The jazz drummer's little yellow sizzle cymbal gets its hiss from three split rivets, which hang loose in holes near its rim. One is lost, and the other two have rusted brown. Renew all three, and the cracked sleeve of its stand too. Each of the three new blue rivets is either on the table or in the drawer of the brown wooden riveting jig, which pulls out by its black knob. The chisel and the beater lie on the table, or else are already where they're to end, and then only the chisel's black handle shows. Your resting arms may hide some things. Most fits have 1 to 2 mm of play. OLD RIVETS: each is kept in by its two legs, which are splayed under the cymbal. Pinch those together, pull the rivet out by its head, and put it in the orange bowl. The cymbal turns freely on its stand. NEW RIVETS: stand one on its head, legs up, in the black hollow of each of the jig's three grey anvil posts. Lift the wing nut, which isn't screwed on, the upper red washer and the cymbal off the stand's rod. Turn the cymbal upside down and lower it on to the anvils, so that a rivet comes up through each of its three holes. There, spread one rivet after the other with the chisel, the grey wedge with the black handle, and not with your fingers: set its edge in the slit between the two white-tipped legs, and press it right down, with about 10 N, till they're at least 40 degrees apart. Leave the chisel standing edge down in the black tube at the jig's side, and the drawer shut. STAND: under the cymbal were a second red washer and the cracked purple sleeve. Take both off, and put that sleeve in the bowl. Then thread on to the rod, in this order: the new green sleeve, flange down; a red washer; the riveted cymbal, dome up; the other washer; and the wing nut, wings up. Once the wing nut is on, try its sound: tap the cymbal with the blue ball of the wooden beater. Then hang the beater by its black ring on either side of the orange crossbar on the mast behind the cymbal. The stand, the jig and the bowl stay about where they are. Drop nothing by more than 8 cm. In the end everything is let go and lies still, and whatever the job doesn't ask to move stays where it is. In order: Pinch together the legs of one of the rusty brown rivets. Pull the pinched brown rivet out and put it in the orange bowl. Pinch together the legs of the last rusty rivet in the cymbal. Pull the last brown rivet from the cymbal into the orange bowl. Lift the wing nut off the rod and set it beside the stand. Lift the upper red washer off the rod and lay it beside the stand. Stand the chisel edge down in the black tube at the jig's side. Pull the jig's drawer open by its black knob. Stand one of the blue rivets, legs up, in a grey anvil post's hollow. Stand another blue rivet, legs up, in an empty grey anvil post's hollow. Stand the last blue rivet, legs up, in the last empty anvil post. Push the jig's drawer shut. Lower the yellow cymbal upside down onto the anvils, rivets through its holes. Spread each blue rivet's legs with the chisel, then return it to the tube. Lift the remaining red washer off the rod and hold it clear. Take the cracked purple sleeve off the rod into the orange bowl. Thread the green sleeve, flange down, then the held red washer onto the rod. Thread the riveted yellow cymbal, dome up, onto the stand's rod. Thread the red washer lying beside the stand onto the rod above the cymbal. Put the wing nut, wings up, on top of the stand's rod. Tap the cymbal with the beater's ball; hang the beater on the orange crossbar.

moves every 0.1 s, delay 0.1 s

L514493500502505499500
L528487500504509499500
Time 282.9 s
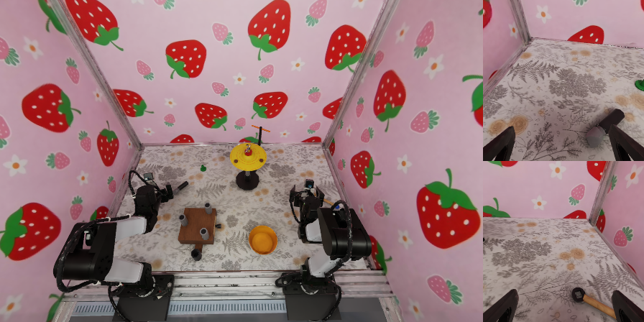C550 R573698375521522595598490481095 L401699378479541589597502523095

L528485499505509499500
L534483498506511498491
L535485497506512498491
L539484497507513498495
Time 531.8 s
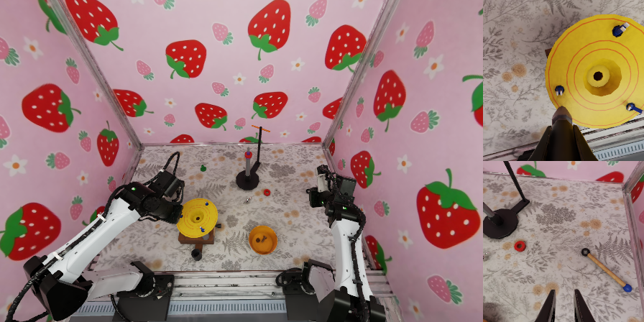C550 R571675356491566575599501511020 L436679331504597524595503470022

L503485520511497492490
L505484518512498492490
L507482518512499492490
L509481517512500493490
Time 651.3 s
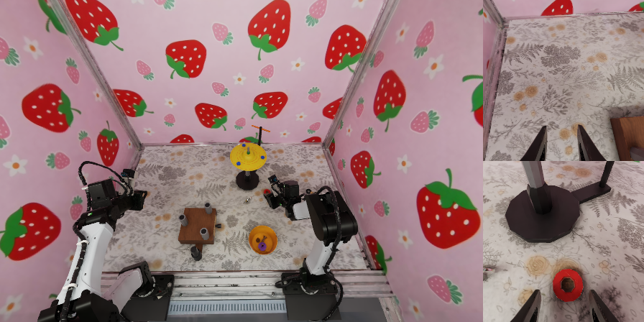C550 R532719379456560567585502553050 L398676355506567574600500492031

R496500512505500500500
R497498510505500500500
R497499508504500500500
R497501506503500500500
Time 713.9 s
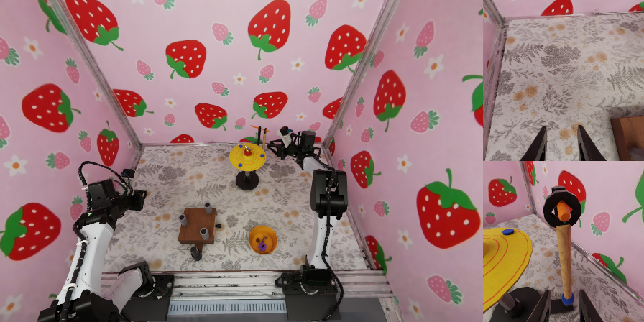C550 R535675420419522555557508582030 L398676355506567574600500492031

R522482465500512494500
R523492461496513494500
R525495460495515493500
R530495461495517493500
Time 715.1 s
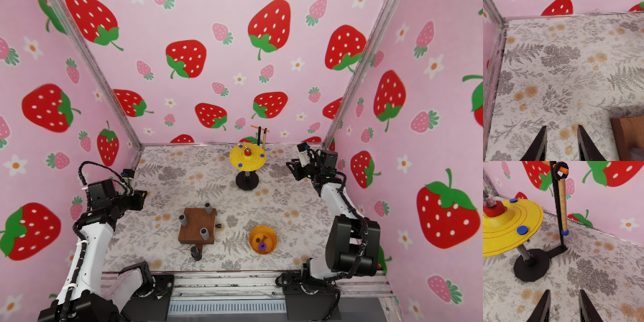C550 R553671388451544576586507551030 L398676355506567574600500492031

R528509455489518494500
R526510456489517495500
R526511454489517495500
R525512456489517495500
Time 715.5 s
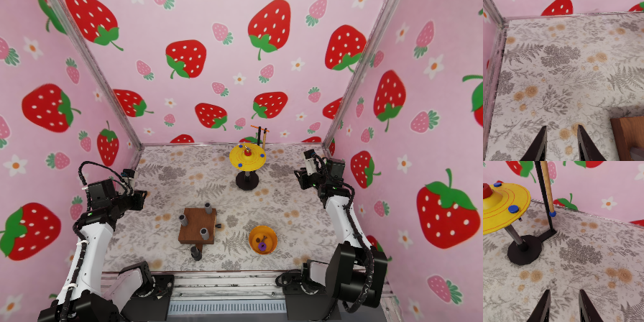C550 R560671376466552579593504537030 L398676355506567574600500492031

R523513459489516496500
R519512466490513497500
R517512470491511497500
R514512473492509498500
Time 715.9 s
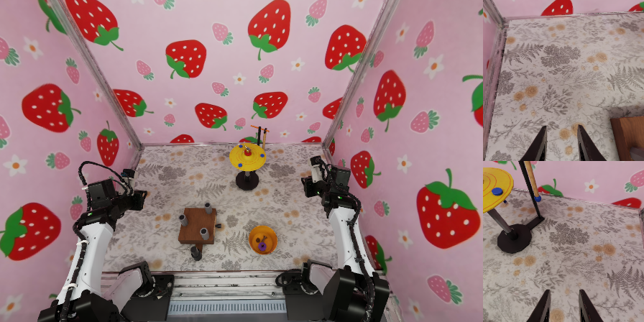C550 R565672367479559578597502524030 L398676355506567574600500492031

R512511475494508498500
R510509478495507499500
R509508481496506499500
R508507483496506499500
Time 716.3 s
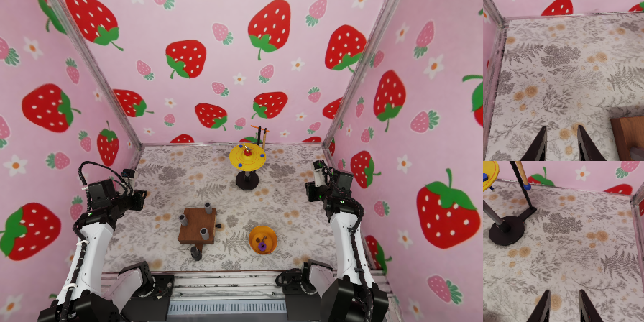C550 R568673361486563576599501517030 L398676355506567574600500492031

R507506483497505499500
R507506483497505499500
R507506485498505499500
R505506488498504499500
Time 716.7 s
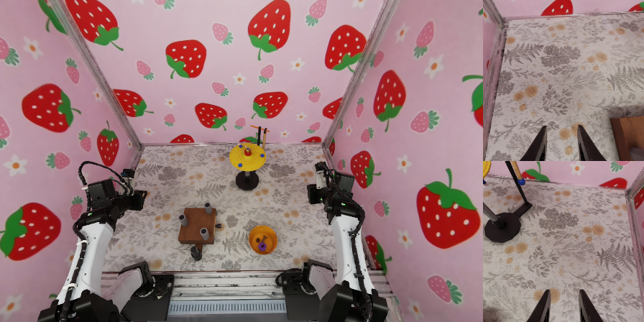C550 R570673359489565576599500514030 L398676355506567574600500492031

R504506490498503500500
R503505491
R502504492
R502503493
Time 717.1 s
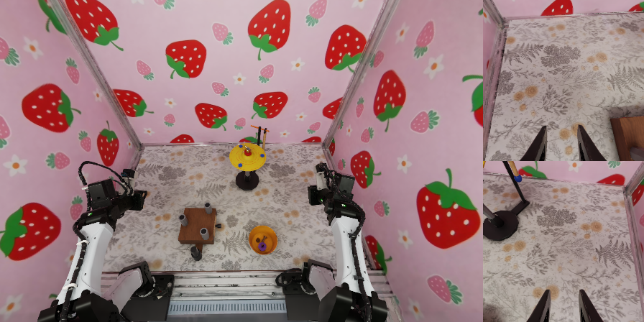C550 R570674358491566575599500512030 L398676355506567574600500492031

R502502494
R501502496
R501501498
hold
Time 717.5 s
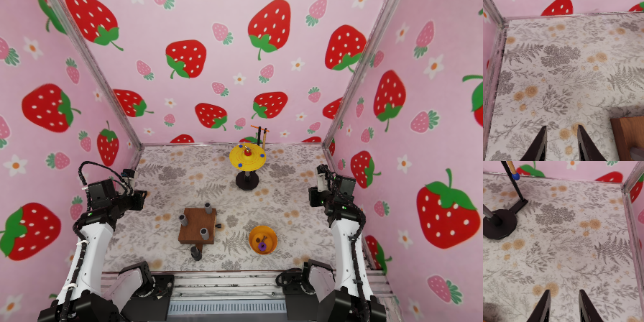C550 R571675356492566575599500510030 L398676355506567574600500492031

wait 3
R486505498499493498500
R474511495498487497500
R462516492496482495500
R457518491495479493500
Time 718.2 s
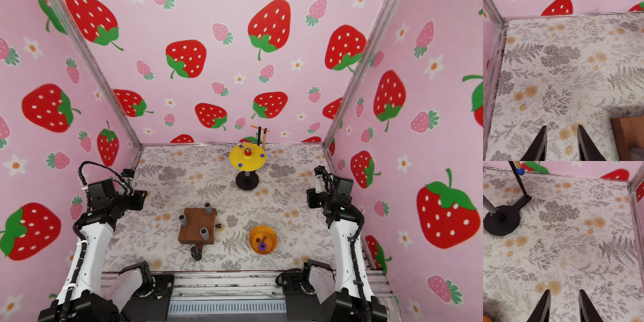C550 R567677355488567573599500516030 L398676355506567574600500492031

R467514493496483494500
R469515492496483493495
R467516492496483493495
R469515493497484493500
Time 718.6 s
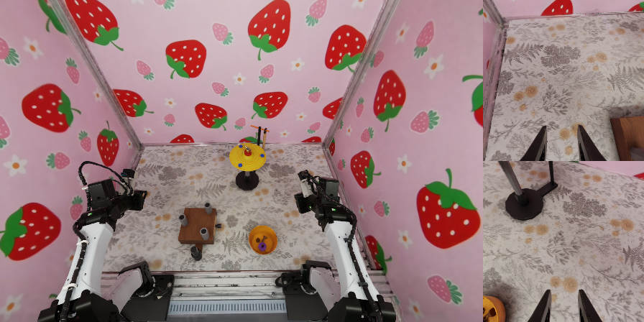C550 R555681353478571567594497534027 L398676355506567574600500492031

R469517492496483493500
R468519492496483493500
R471516494496484493500
R469517493496484493492
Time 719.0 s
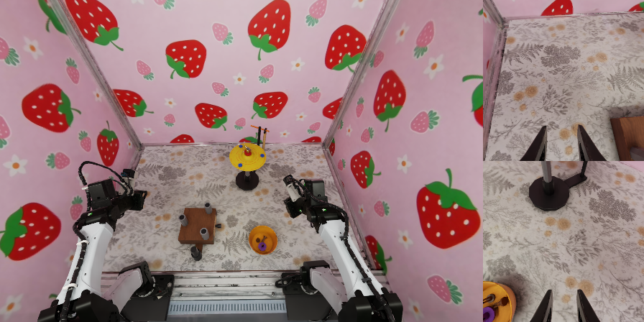C550 R543687349470576557585494553026 L398676355506567574600500492031

R467516494497483493492
R470513495498484494500
R469514496498483494500
R467515496498483494500
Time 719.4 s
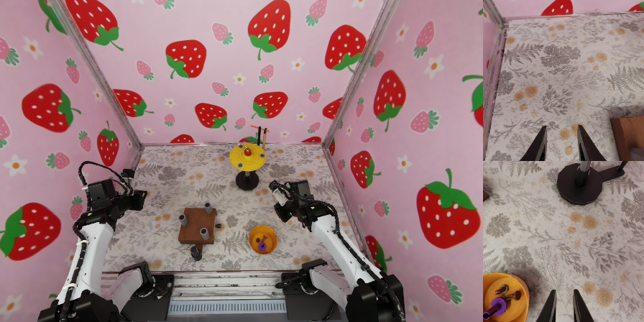C550 R534692347465581548575494565018 L398676355506567574600500492031

R469512498499484495500
R466511498499483495492
R464509499500482495492
R466505500501483496500
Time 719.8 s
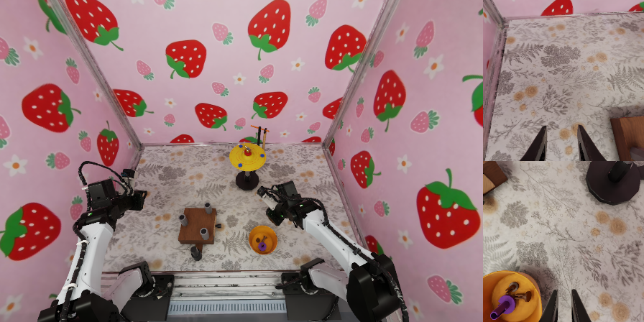C550 R524699343463586535563495578011 L398676355506567574600500492031

R464504502502482496500
R461503502502482497500
R464502503502483497500
R462505501501482497500
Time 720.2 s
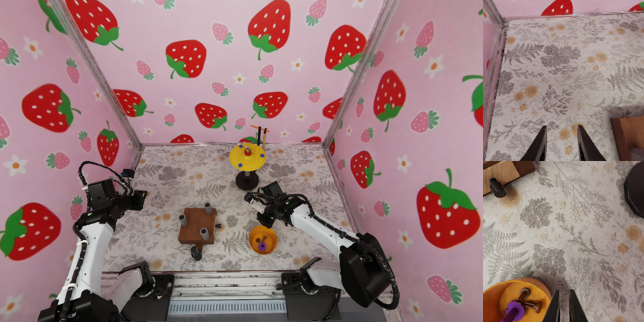C550 R514703341462589526548495588011 L398676355506567574600500492031

R460506500500481497500
R463505499500483498500
R461507497499481498500
R459508495499480497500
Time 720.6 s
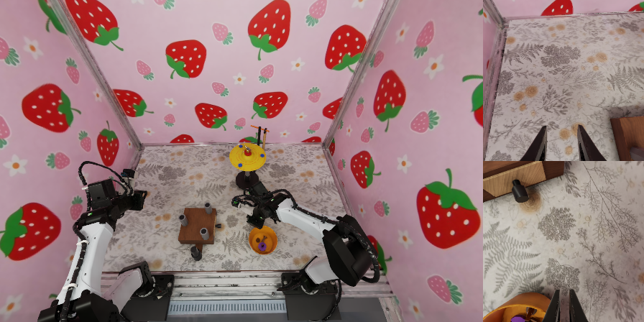C550 R505707340463591518536496593011 L398676355506567574600500492031

R462507496499482498500
R461510493497480497500
R461512491496479497500
R465510492496481497500
